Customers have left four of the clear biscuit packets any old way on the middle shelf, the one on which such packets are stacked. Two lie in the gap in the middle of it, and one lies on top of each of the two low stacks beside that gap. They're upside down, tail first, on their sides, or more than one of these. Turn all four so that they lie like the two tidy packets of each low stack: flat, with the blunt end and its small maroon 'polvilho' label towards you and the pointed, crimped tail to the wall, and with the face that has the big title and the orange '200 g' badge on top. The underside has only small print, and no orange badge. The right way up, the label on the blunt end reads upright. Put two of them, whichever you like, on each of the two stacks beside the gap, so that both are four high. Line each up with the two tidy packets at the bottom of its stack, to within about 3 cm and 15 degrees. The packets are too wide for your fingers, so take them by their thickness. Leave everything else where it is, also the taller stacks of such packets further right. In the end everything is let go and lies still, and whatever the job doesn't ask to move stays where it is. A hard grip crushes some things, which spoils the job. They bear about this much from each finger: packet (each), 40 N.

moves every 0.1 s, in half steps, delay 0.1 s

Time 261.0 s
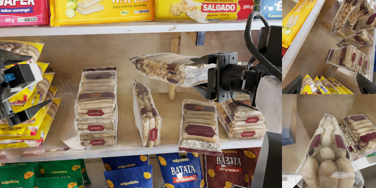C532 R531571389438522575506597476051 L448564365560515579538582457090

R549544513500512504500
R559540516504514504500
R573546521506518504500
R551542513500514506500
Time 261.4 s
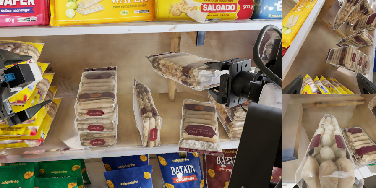C532 R541575393444518581505598482051 L448564365560515579538582456090

R553542510497512508500
R562540508502514506500
R577546511502520506500
R554544504497514510500
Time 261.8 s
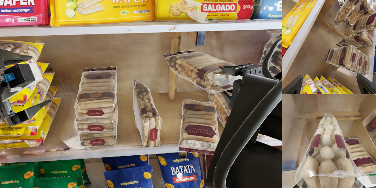C532 R552579396451513586505599488051 L448564365560515579538582456090

R554544502497514510500
R564542502499516508500
R578548503499520508500
R556544500497516512500
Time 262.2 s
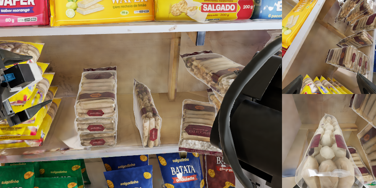C532 R563583398458509590505600492051 L448564365560514579538582456090

R554544496497516512500
R555540494499516512500
R559542494497518512500
R550542495495516514500
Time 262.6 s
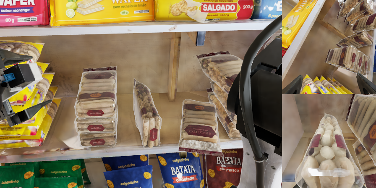C532 R573587399465505594506600497051 L448564365560514579538582456090

R534534494495512512500
R528532494495512510500
R527530492497512510500
R527530492497512510500
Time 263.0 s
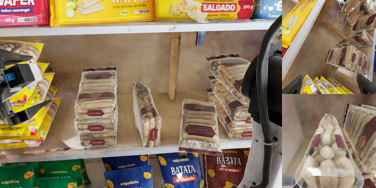C532 R578590399469503595506600498051 L448564365560514579538582456090

R525530492495512512500
R522528493495512512500
R522524493495512510500
R524526494495512510500
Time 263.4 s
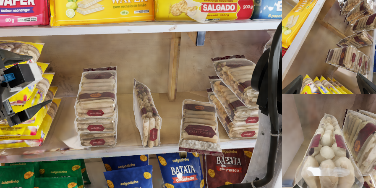C532 R581591399472502596506600500051 L448564365560514579538582456090

R522524493495512510500
R516522493495510510500
R513518493495508510500
R511516493495508510500
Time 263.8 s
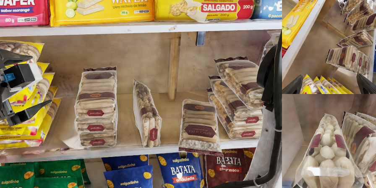C532 R583593398473502596505600500051 L448564365560514579538582456090

R510516495495508510500
R508516495495508508500
R508516495495508508500
R508512495495508508500
